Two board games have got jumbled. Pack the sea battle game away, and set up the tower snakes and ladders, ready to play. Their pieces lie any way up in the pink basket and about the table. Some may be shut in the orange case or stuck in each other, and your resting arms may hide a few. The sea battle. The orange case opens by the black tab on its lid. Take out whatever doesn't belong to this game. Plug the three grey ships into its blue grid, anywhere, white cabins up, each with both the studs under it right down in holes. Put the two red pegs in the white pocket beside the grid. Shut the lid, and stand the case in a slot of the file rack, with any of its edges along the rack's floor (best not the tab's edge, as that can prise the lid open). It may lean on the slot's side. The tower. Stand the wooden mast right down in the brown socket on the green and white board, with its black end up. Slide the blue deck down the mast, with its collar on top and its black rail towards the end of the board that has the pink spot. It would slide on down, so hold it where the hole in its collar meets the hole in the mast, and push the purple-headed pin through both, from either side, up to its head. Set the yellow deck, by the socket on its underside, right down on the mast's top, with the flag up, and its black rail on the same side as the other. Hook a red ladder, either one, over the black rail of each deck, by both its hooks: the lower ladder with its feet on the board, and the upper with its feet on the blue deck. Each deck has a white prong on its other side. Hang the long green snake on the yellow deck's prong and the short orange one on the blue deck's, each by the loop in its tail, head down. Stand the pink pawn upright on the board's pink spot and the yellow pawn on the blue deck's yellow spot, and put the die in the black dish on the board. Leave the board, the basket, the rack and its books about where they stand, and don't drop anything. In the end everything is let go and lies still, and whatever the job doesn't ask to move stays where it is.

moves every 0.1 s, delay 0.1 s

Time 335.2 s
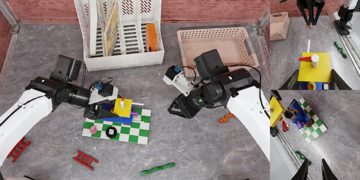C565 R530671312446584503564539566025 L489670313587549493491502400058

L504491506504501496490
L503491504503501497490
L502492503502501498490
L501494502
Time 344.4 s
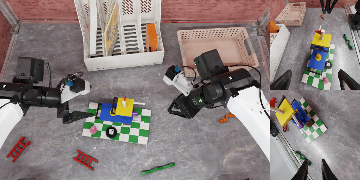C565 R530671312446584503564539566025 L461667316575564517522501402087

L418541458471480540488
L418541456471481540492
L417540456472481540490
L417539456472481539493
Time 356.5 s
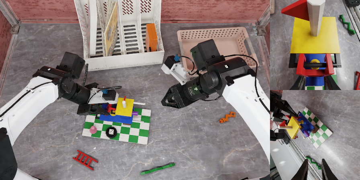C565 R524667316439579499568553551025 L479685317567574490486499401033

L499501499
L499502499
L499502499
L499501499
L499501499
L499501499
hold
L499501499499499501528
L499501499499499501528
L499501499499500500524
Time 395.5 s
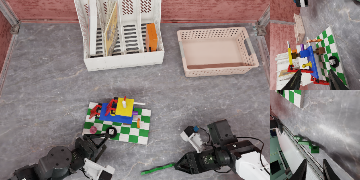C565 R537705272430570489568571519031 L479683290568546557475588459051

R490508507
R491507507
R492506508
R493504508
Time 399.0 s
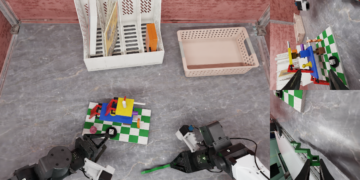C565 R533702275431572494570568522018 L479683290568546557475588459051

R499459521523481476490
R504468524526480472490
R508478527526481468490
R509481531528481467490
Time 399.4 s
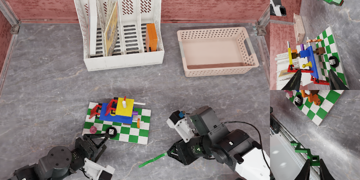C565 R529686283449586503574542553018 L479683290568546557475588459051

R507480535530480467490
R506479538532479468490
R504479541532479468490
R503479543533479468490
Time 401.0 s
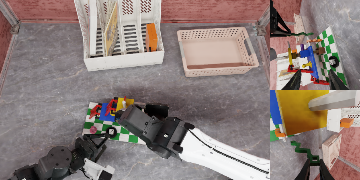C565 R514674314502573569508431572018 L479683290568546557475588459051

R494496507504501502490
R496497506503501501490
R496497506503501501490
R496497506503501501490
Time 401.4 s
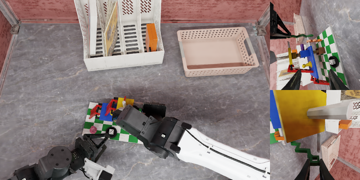C565 R514674315502572570509431572018 L479683290568546557475588459052

R496498506503501501490
R497499504
R498500502
R499499501
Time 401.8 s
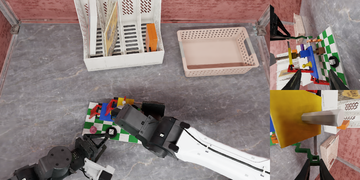C565 R513673316502570571510429570018 L479683290568546557475588459052

hold
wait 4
R499501500498499501490
R498502501497498501490
R498502501497498501490
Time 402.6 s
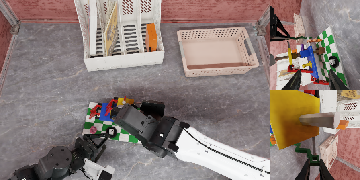C565 R513673316501570571510429570018 L479683290568546557475588459052

R498502500497498501490
R498502500497498501490
R499502500
hold
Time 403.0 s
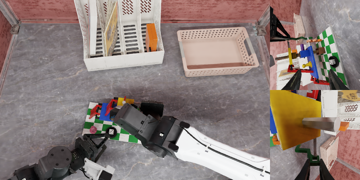C565 R512673316500571570508430571018 L479683290568546557475588459052

hold
hold
hold
hold
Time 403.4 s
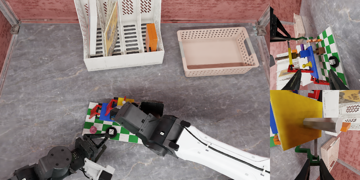C565 R512673316499572569508431572018 L479683290568546557475588459052

hold
R500499501
R500498501
R500498501
R500498501
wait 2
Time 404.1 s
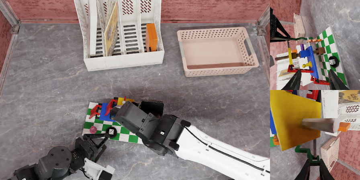C565 R512673316499572569509431572018 L479683290568546557475588459052

hold
R498500500
R496500500
R495501501
R494502500
R494502499
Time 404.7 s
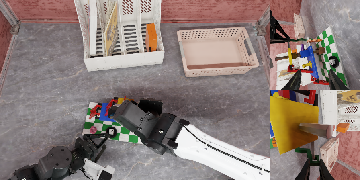C565 R510672317499572570509431572018 L479683290568546557475588459052

R494502499500499500490
R497501498
R497501498
R497501498
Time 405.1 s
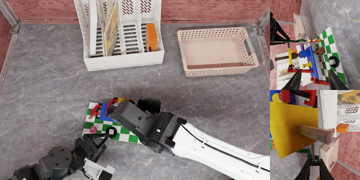C565 R510673318499572569509431572018 L479683290568546557475588459052

R497501498
R497501498
R497501498
R498501499
R498501499
R498501499
R498501499
R498501499
hold
R501502499
R502502499
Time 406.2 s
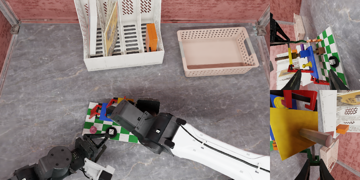C565 R509673317498572570509431571018 L479683290568546557475588459052

R502502499
R498502500
R495503500
R491503500500499499490
R489500501
R491498501
R495496502
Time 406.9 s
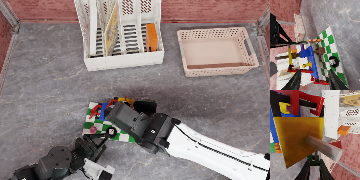C565 R506674317498572569507431572018 L479683290568546557475588459052

R498497501
R498497501
R498497501
R498497501
R498497501
R499497501
R500498500
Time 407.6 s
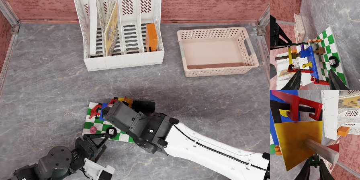C565 R506674318498572570508431572018 L479683290568546557475588459052

hold
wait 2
R501499500500500499522
R501499500500500499522
R501499500500500499519
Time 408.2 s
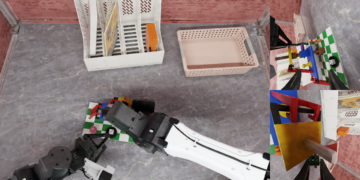C565 R505673318497572570508431571038 L479683290568546557475588459052

R502501500
R502502499
R502502500
R501501500
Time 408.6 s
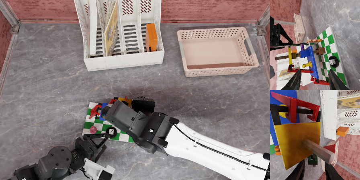C565 R505673318498572570508431572038 L479683290568546557475588459052

hold
hold
hold
hold
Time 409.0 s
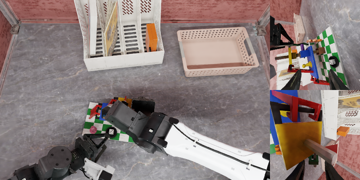C565 R506674317498572569507431572038 L479683290568546557475588459052

hold
R503494496501499502500 L494494500497497500500
R506489492502498503500 L487488500493494500500
R510483485502497505500 L475482502488488498500
R514478479502496507500 L465481503484484497500
R519477478496500513500 L464496501482484498500
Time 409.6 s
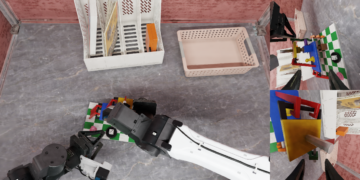C565 R507670314494570571508430571038 L473675292563546563484587453052

R522481478489503518500 L467512497480486500500
R525491483480508523500 L480521492483493501500
R528501487472511526500 L490515491488498501500
R528508491468513529500 L498507491493501500500
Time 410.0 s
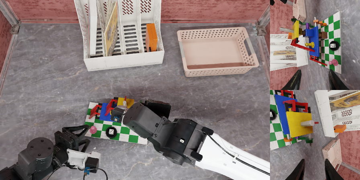C565 R514662311484575564526441576038 L464677293555554564491580440052

R523511489466512531500 L501503493496501499500
R518511487466510533500 L501501495497501499500
R515512486465509534500 L501500496
R512514487466509534500 L500500497
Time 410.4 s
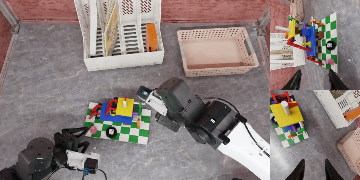C565 R524664313471585544553476581038 L464678292555556562491578438052

R509515487467508534500 L501499498
R504516486471507531500
R501516486475505528500
R494510486483502521500
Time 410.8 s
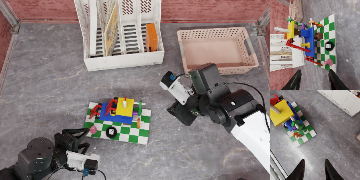C565 R531670313453584526566514574038 L464678292556556561491577437052

R491504489490499515500
R489499492495498511500
R492498495497498508500
R494500496498498506500
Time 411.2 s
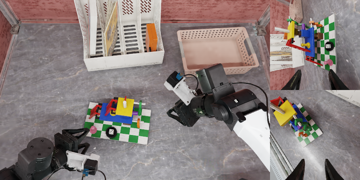C565 R530671311447582521565524572038 L464678292556556561491577437052

R495500496498498506500
R497501497498499504500
R499500498499500503500
hold
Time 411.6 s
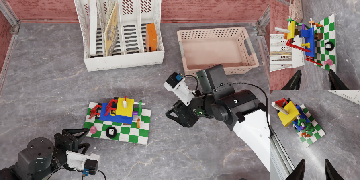C565 R529671310443580518563528572038 L464678292556556561491577437052

hold
hold
hold
hold
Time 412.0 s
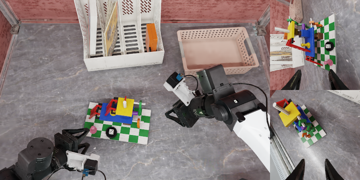C565 R528671310442580518563529572038 L464678292556556561491577437052

hold
hold
hold
hold
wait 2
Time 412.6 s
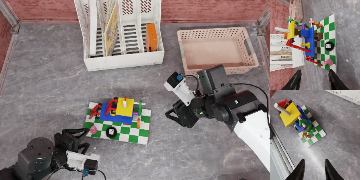C565 R528671310442579519563529572038 L464678292556556561491577437052

hold
hold
hold
hold
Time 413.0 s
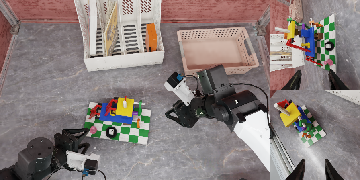C565 R528671310442579519563529572038 L464678292556556561491577437052

done
